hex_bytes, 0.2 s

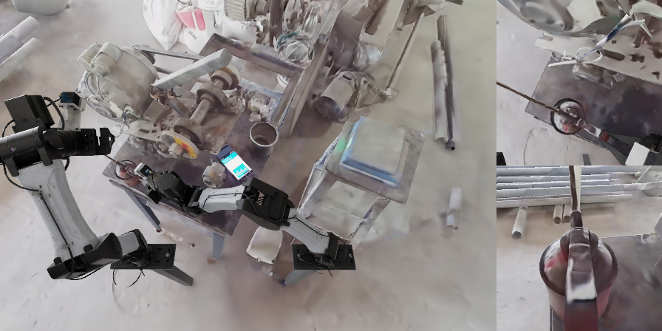R -353 853 408, -85 25 47, 49 0 87, 16. L -409 612 410, 1 78 63, 100 -1 0, 95. Camera 978, 1 88 48, 100 -1 0

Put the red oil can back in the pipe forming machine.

80080C8048068187FE868800800800800800800000
